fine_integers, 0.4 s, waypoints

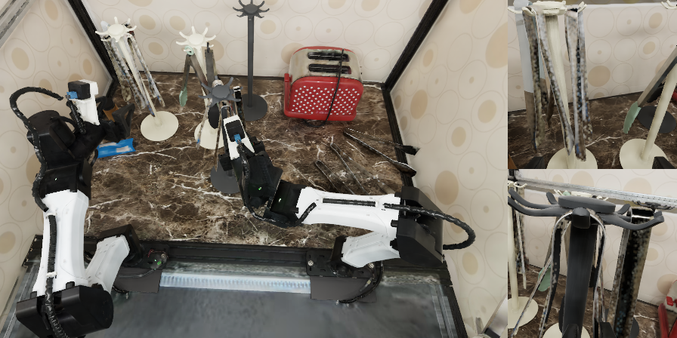R 245 15 324, 94 34 3, 33 -94 13, 15. L 301 310 322, 96 -25 -14, -25 -97 1, 73. Camera -158 -40 862, 48 0 -88, 4 -100 2
24524,1520,32376,-20268,-4898,-21439,1467,30122,31040,32202,22360,-2788,19371,7257

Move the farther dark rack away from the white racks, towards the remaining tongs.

20655,-1405,32553,-20242,-4749,-21411,1648,30118,31019,32211,22355,-2804,19371,7224
